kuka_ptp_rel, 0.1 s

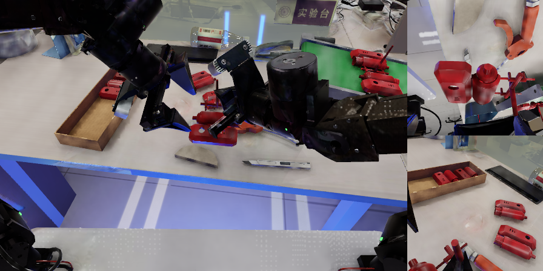R joints 50 70 31 21 12 -8, 270 -29 167, 73 60 -31, 67 -73 16, 4. L joints -41 81 69 -48 19 -125, 222 29 172, 11 -55 -83, 97 -12 21, 79. Camera -143 -15 491, 69 3 -73, 2 -100 -2

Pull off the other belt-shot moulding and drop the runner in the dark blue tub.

R: GRIP(0.0)
L: PTP_REL {A1 -0.81, A2 1.33, A3 -0.59, A4 2.15, A5 -0.40, A6 -0.68}
L: GRIP(79.6)
